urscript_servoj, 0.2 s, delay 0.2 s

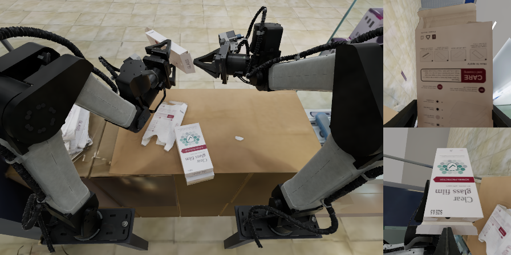R joints 8 94 52 23 -61 60, 385 -40 217, 33 93 -15, 18 -22 -96, 0. L joints -25 104 38 73 -2 -93, 435 42 205, 91 -39 12, -9 10 99, 81. Camera -85 -5 555, 58 -3 -82, -2 -100 2
servoj([0.1377, 1.6418, 0.9154, 0.4066, -1.0726, 1.0451]) # right
rq_move(255) # right
servoj([-0.4378, 1.8180, 0.6602, 1.2770, -0.0397, -1.6294]) # left
rq_move(36) # left

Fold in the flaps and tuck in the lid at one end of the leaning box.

servoj([0.1381, 1.6472, 0.9157, 0.4153, -1.0666, 1.0491]) # right
servoj([-0.4640, 1.8143, 0.6612, 1.2757, -0.0272, -1.6383]) # left
rq_move(43) # left
